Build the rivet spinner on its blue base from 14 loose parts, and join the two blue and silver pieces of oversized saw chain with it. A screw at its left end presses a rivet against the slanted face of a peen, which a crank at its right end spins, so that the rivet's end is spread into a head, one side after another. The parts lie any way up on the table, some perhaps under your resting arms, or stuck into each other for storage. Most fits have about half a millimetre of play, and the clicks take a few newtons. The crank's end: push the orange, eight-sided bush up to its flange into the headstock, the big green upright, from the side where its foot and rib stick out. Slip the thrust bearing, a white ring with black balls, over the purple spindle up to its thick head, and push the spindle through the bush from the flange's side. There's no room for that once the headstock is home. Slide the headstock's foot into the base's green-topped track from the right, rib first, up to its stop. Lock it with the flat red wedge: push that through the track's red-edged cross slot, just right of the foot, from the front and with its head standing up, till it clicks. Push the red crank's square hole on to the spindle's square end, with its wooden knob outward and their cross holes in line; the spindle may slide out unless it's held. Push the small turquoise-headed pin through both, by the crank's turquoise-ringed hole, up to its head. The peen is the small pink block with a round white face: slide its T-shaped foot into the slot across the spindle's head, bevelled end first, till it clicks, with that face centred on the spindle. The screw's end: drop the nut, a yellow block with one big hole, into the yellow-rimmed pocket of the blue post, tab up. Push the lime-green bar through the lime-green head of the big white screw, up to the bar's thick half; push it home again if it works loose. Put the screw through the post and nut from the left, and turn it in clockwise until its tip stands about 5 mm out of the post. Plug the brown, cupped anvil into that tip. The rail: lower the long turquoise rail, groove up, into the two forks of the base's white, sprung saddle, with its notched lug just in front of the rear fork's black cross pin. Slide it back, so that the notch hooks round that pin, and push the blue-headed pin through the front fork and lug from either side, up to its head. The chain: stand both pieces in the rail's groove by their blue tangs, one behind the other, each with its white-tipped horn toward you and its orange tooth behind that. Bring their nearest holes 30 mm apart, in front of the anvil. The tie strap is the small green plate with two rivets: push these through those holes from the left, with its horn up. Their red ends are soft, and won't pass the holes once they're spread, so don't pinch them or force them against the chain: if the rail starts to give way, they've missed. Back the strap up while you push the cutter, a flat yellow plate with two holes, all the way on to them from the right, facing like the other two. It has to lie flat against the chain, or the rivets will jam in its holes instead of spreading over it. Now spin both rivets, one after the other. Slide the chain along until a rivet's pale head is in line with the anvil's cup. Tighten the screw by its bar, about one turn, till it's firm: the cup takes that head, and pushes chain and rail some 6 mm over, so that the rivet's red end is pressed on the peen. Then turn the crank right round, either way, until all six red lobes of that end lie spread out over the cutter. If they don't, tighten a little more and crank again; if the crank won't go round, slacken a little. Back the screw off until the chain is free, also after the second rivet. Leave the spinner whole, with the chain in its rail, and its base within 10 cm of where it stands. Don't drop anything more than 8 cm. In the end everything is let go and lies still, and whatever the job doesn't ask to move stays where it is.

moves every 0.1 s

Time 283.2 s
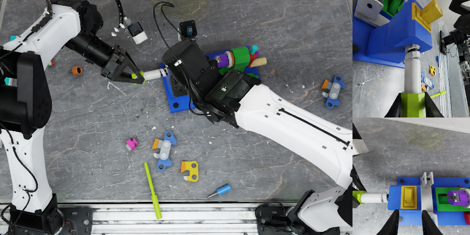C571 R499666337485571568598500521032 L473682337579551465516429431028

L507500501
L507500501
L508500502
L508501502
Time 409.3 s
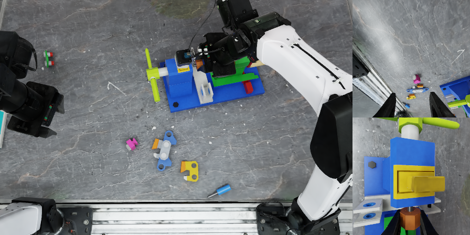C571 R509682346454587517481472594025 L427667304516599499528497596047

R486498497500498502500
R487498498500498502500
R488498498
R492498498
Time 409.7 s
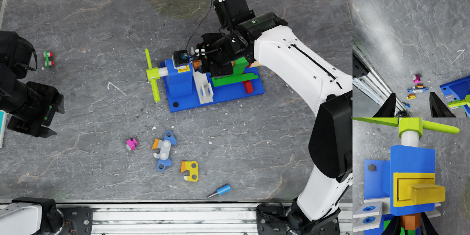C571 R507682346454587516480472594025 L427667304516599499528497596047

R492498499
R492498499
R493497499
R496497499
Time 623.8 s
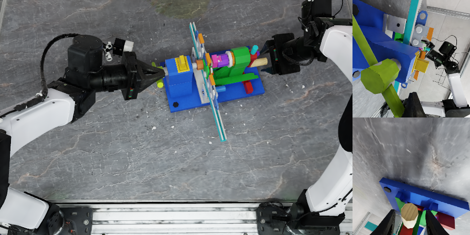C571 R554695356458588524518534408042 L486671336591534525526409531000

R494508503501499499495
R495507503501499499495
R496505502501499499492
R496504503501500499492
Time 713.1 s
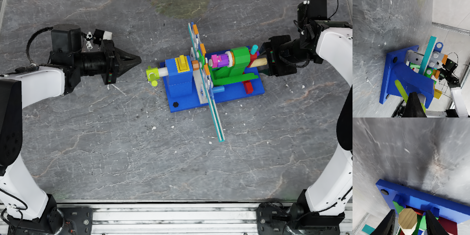C571 R553697356458588523519533408042 L470685354589537528527409533000

R511471491 L500485492501504498500
R508471487507500498495 L503489491500504498500
R502473482512500496495 L503488493501503498500
R496483476516500495492 L503487494501503498500
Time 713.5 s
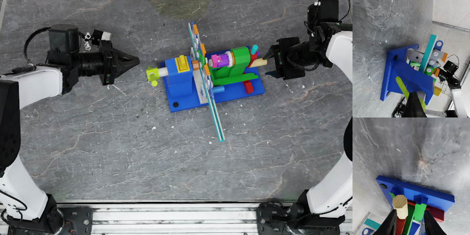C571 R556692351460588526517535408037 L469685352589537526527410533000

R493490478519501494492 L503487496502502498500
R489496483522502494492 L502489498502502499500
R488496487524502493492 L502493499
R489494490526503493492 L501498500
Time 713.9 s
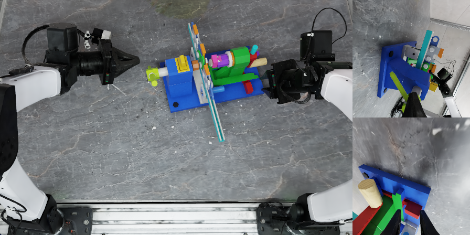C571 R553695339466586537520545413025 L470682351590535525527409532000

R490492492528504493492
R490491493528505493492 L500499502
R492490495527505494492 L500499502
R494488499525505495492 L500499503
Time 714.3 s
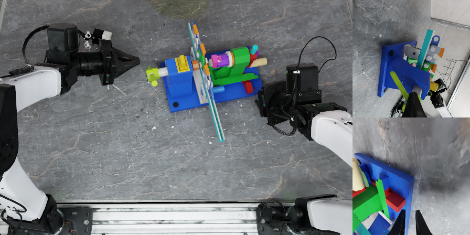C571 R549699330473581553523559422014 L470682351590535524527409532000

R496486503523505497494 L500499503
R497486504520505497495 L500499502
R497486504518504498495 L500499502
R497486503516503498495
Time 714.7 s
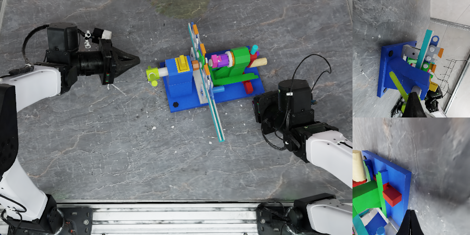C571 R548699328477574563524567430001 L470682351590535525527409531000

R497487503514503499500
R497487502513503499500
R497488500513503499500
R498488500512502500506
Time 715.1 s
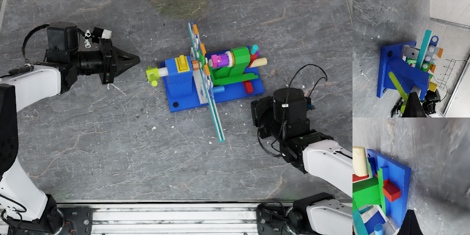C571 R547700326480571568525571434000 L470681351590535525527409531000

R499488503510502500500
R500487506509502501500
R499487506508501501500
R499489504507501501500
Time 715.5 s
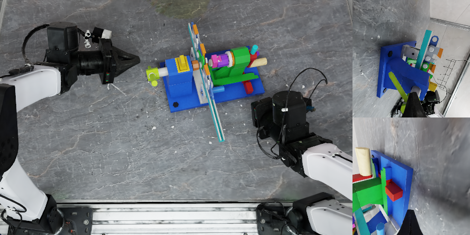C571 R547699327481568571524573436000 L470681351590535525527409531000

R499490503506500501500
R499492502505500501500
R499494502503500501500
R499497501
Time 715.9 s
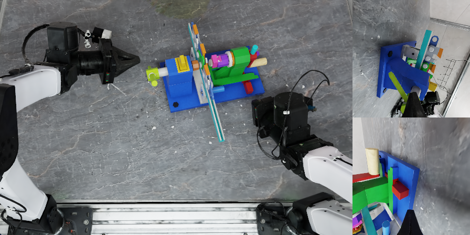C571 R547697327481565574524576439000 L470681351590535525527409531000

hold
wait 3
R499504504
R499507508500500499500
R499509511
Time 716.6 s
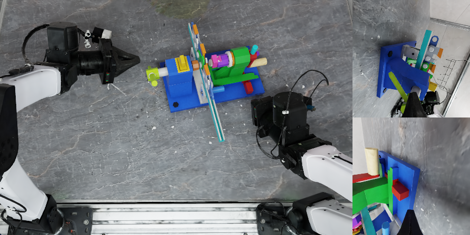C571 R546698328481565573524576439000 L470681351590535525527409531000

R499507510
R499501512
R498498514503500500500
R498499516
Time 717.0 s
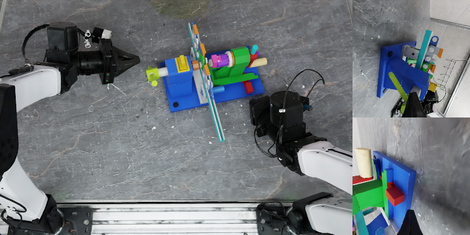C571 R546701329481566573524575439000 L470681351590535525527409531000

R499501516
R499500515
R500499512
R500497509
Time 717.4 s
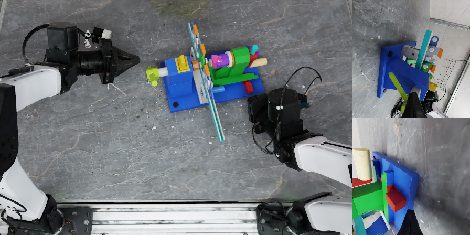C571 R545701331481565574524576439000 L470681351590535525527409531000

R500497508
R500498507
R500498506
R500499505
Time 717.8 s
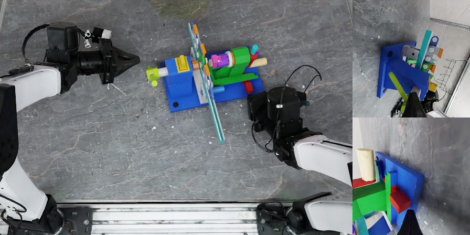C571 R545701333481564574524576440000 L470681351590535525527409531000

R501500502
hold
hold
hold
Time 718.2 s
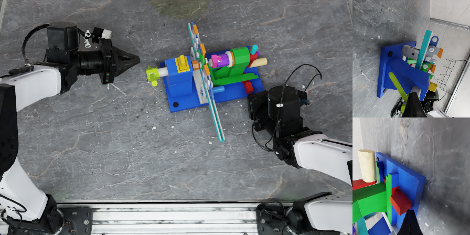C571 R545701333481564574524576440000 L470681351590535525527409531000

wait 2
R499501502
R498501505
R498501507
R497499507
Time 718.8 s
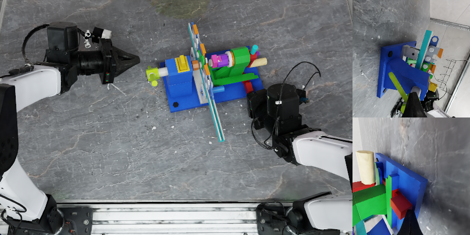C571 R545701334481565574525576440000 L470681351590535525527409531000

R498499505
R498498503
R498498502
R498497502
R499498502
R498497502
R498497502
R499498502
R499498502
R499498501
R499498502
R499498501
R499498501
R499498501
R499498501
R499498501
R499498501
R499498501
R500498501
R500498501
R500498501
R499498501
R500498501
R500498501
R500498501
R502494491 L490493498501501499540
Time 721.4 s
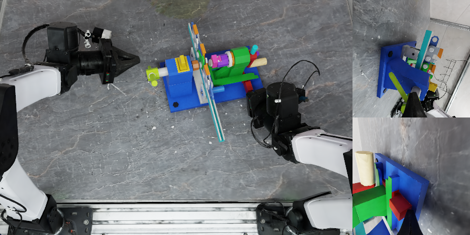C571 R545701335481565574525576439000 L470681351590535525527409531008

R504490481 L480486495502501499540
R497478479501501500540 L483486494502502499540
R490476478498501499540 L487486495502502499521
R492495477492502497540 L497485494502503499512
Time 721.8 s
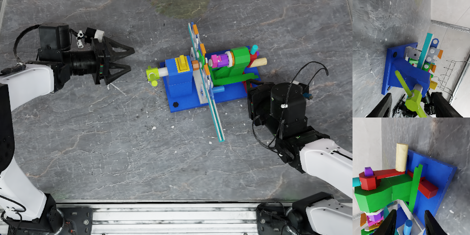C571 R541687334476555580523583449043 L465682352590536525528409532059

R491502483489503496521 L500485495502503498500
R490503487488505495513 L500486495502502498500
R484496489489505495500 L500485495502502498500
R492499490491505495500 L500487496502501498500
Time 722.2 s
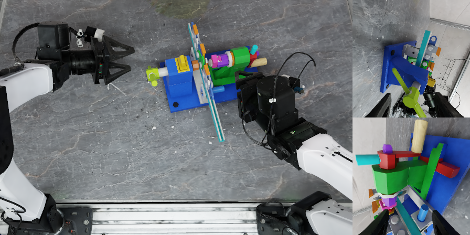C571 R532680334475556579523582448060 L465679351591535524527409530060

R494499491491506494500 L500492497
R494499490491506494500 L500498498
R486492492491505494500 L500503499
R493499493492505494500 L500503499
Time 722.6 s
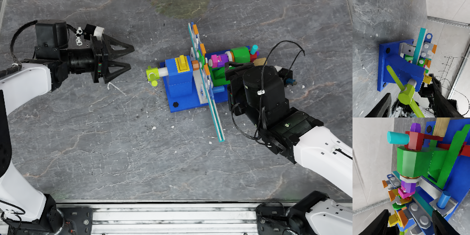C571 R524670336474555579521583449060 L466677350591534524527408528060

R494503493491506493500 L500503499
R494506492490506491500 L500503499
R488501493490505492500 L500503499
R493502494492505492500 L500503499
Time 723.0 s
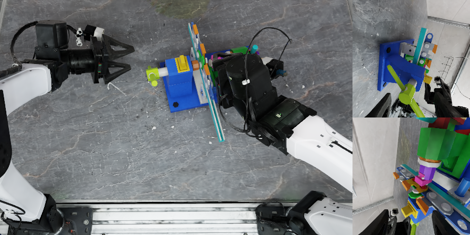C571 R517662337474556579521583448060 L466678350591534524526408529060

R499507493492505492500 L500502500
R502513492491505491500
R501513492491504491500
R501512493492504492500
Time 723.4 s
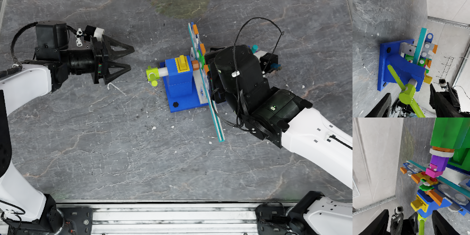C571 R512657338475557578520582447060 L466678350591534524526408529060

R503514493493504492500
R505516493493504492500
R505517493493504491500
R505516493493504492500
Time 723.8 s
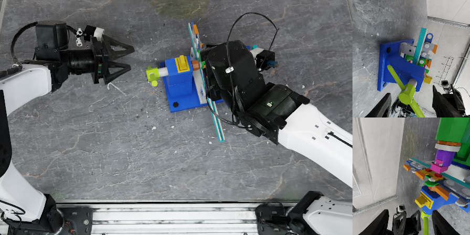C571 R510655338475557578520582446060 L466678350591534524526408529060

R505516494493503492500
R506516494493503492500
R507518493494503492500
R508520493494503492500
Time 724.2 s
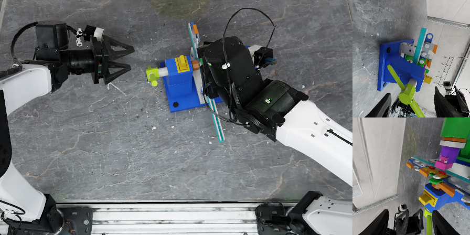C571 R509653338475557578520582446060 L466678350591534524526408529060

R509522492494503492500
R510522493494503492500
R510522493494503492500
R510522493494503492500
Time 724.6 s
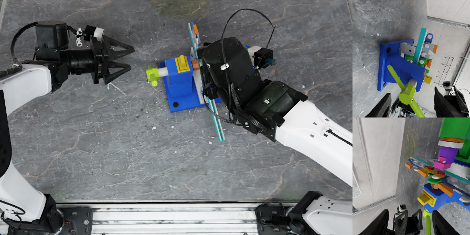C571 R509654338477558578521581445060 L466678350591534524526408529060

R509520494494503493500
R507516495495502494500
R505511496497501496500
R503506497
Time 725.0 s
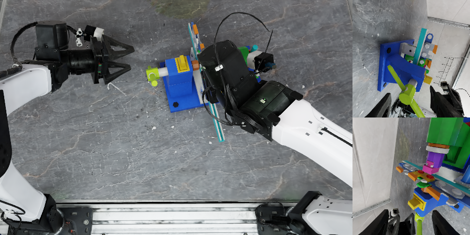C571 R511658337482563576524577441060 L466678350591534524526408529060

R501502499
R501502499
hold
hold
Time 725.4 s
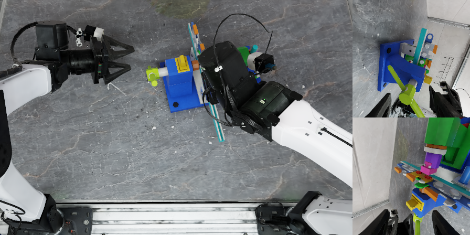C571 R511659336482564575524577441060 L466678350591534524526408529060

hold
R499498500
R499498501
R499498501
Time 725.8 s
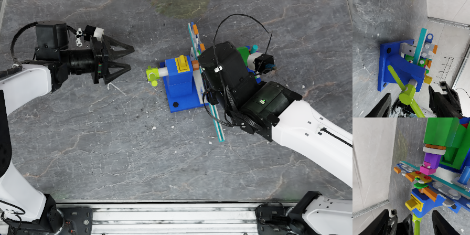C571 R511659336482564575525577441060 L466678350591534524526408529060

R499498500
R499498500
R499498500
R499498501
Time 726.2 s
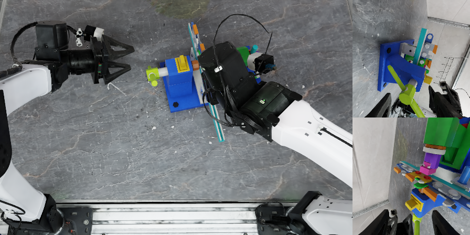C571 R511659336482564575525577441060 L466678350591534524526408529060

R499498500
R500498500
hold
hold
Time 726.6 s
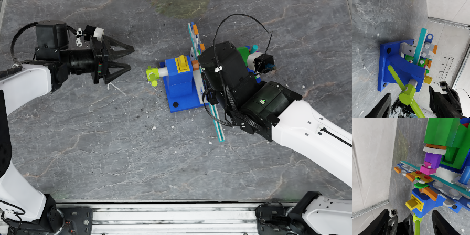C571 R511659336482563575524577441060 L466678350591534524526408529060

done
